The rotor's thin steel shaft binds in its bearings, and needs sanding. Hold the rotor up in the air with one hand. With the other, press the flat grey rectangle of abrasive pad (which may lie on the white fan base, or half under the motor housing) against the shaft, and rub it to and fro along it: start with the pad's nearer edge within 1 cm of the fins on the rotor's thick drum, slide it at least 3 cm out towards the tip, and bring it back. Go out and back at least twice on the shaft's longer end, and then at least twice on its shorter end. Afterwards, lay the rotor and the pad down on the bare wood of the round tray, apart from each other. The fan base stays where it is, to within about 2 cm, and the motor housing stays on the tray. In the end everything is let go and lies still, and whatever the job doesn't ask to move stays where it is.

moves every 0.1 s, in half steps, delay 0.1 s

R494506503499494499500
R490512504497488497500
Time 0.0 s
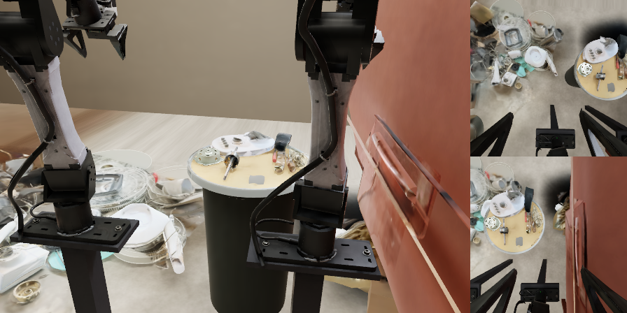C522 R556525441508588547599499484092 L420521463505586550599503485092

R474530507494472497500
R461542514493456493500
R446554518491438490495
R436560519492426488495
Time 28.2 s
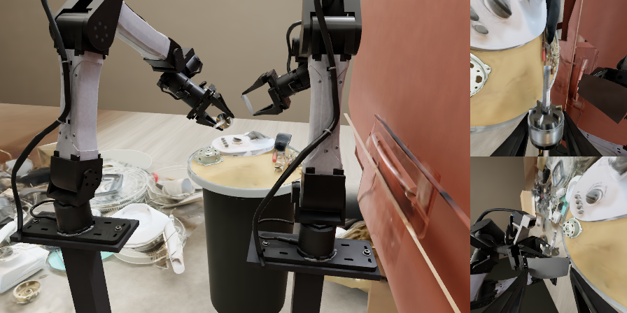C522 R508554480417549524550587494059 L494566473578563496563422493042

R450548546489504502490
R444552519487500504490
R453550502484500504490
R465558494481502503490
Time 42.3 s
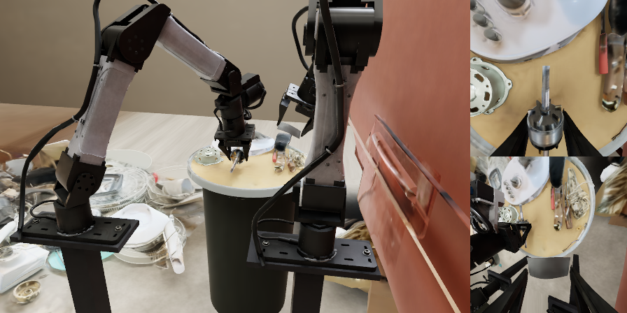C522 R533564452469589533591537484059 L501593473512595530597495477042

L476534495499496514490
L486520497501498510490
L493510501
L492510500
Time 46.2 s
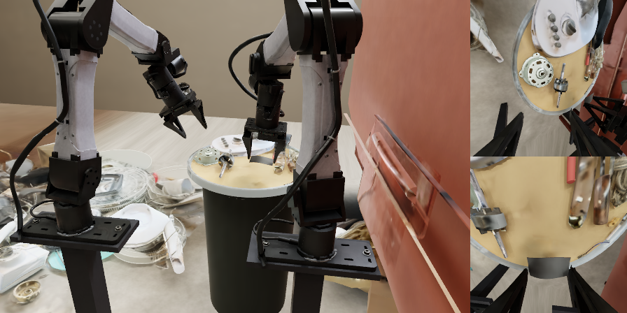C522 R516586453495599512598507482059 L471574477551586506586451485063

R510576502498508486490 L523426490508518465500
R507564493495504488490 L523432495512512472500
R503552494496502490490 L518438499512510478500
R501538499498502491490 L515440502512508481500
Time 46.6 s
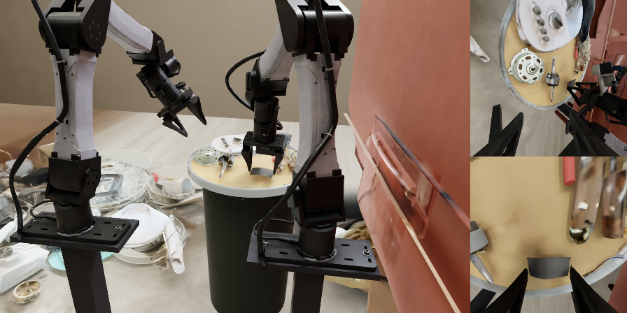C522 R517595455499599513597504478059 L472572476559581501579442481063

R500530497498500491490 L515440502512506481500
R503522497496500493490 L514444503512504483500
R501518499496500493490 L513452505510504488500
R501516499499500493490 L508470506506502492500
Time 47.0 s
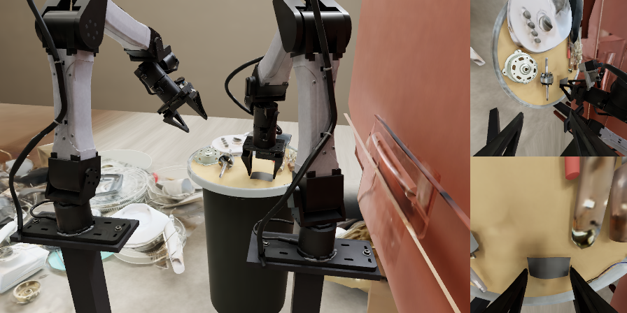C522 R517598455500599513597503477059 L473567475564577502576438478063

R501516499499500493490 L504486504
R501514499499500493490
R501512499497500494490
R501512499
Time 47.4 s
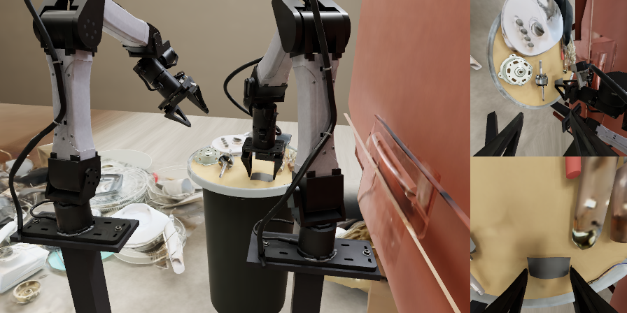C522 R517599455502599513597501478059 L474564476566575503573437476063

R501510499
R501510499
R501510499
R501504499
R501496499
R500498500499500499519
R500496503499500499519
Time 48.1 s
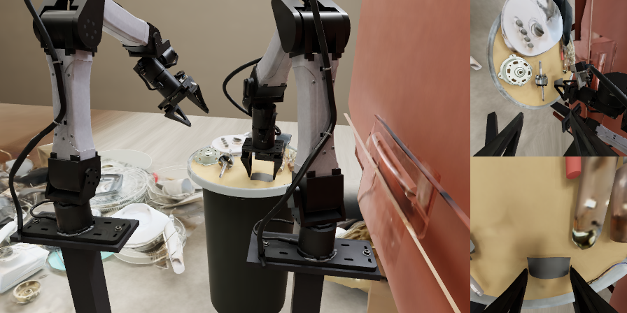C522 R517599455502599513598501478060 L474564476566575503573436476063

R500496503499500499517
R500494506
R498494507
R498494507
R498492507
R498490510
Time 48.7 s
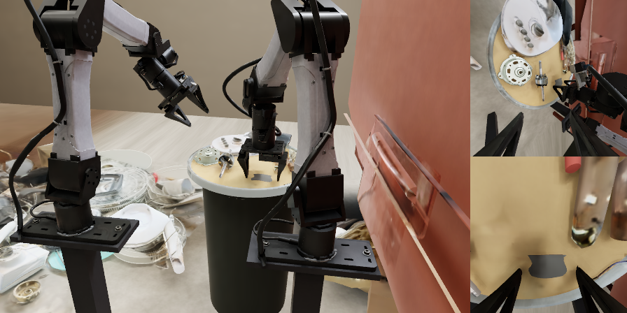C522 R517599454503599511598500478077 L474564476566575503573436476063

R498482510
R498474510
R498450510
R497426511507500502500
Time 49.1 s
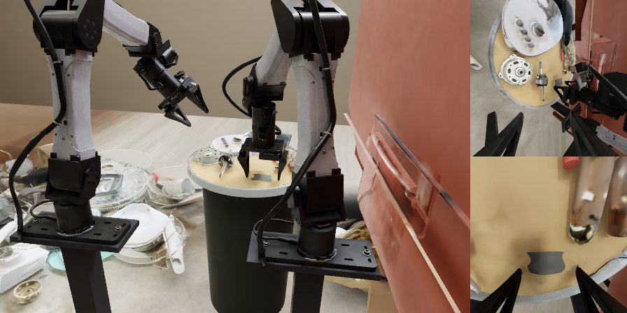C522 R517598453504600508597498478077 L474564476566575503574437476063

R498396507511500503500
R500376500514500503500
R504380480517500504500
R506396462517500504500
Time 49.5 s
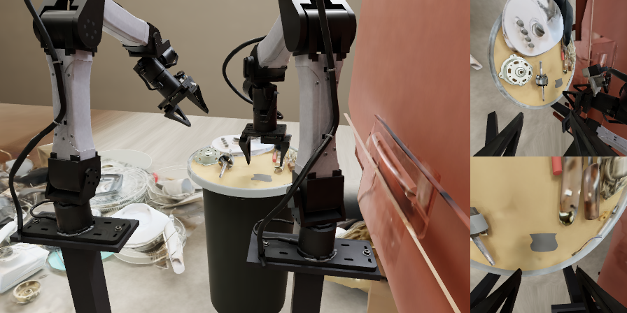C522 R518585450504600506597497478077 L474564476566575503574437476063

R506424459513500505500
R506448465511500503500
R502476479506500503500
R502490485
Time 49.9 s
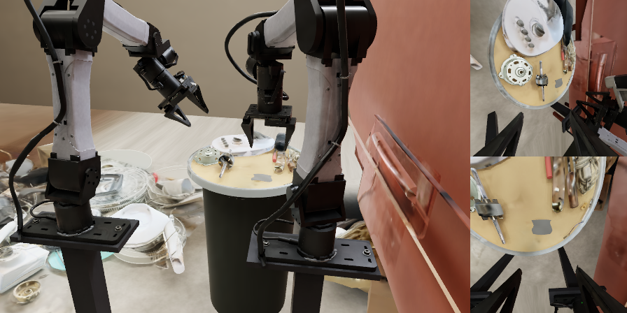C522 R519573445503599511597499478077 L474564476566575503574437476063

R502498487
R500498489
R500498489
R500498489
R500498489
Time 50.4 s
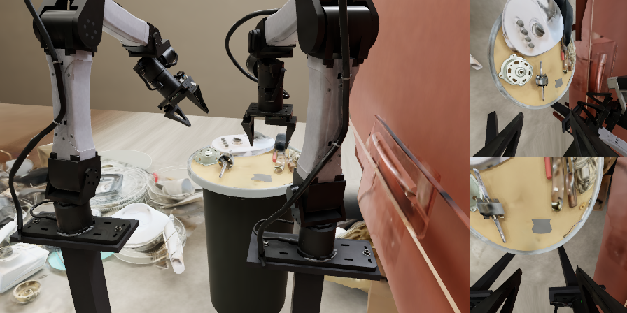C522 R519573444503599511597499478077 L474564476566575503574437476063

R499498493
hold
hold
hold
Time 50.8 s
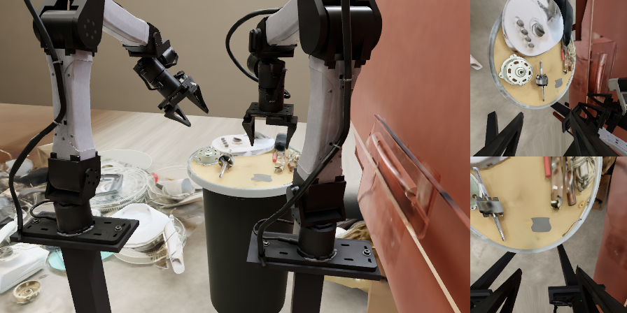C522 R520572443503599512597500478077 L474564476566575503574437476063

hold
hold
hold
hold
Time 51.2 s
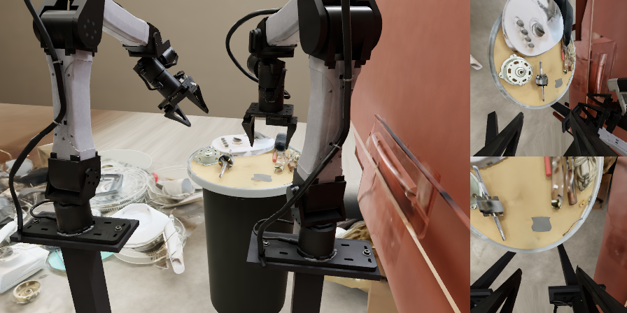C522 R519572443503599512597500478077 L474564476566575503574437476063

hold
hold
hold
hold
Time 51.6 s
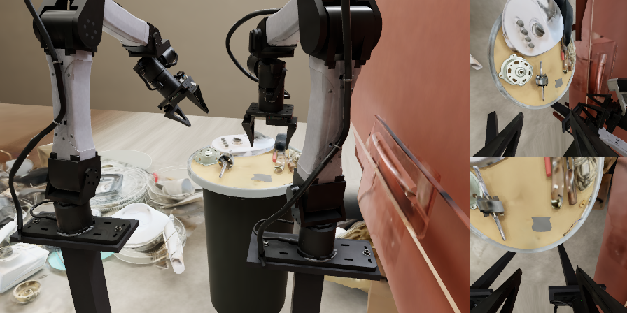C522 R519572443503599512598500478077 L474564476566575503574437476063

hold
hold
hold
hold
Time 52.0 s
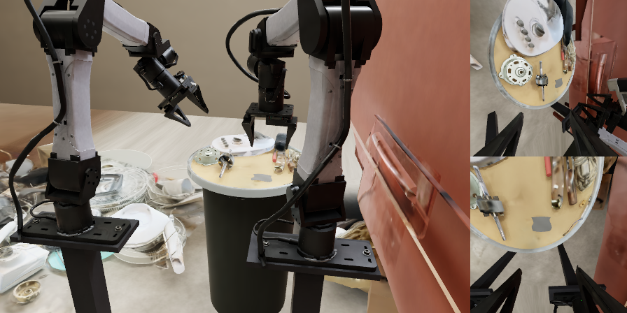C522 R519572443503599512598500478077 L474564476566575503574437476063

done
